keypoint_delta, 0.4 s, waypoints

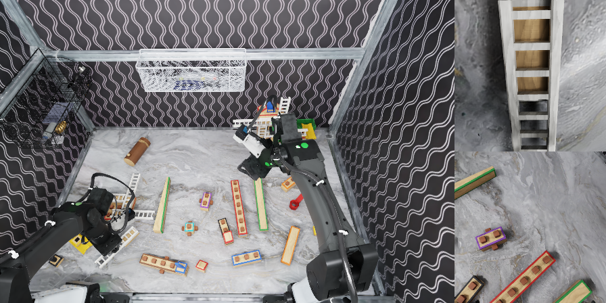R 54 634 461, -56 72 42, 58 -2 81, 70. L -397 859 281, -1 100 -1, 78 0 -63, 45. Camera 914, -1 79 62, 100 1 0

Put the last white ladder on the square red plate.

R500500500 L500535500505499497496500501
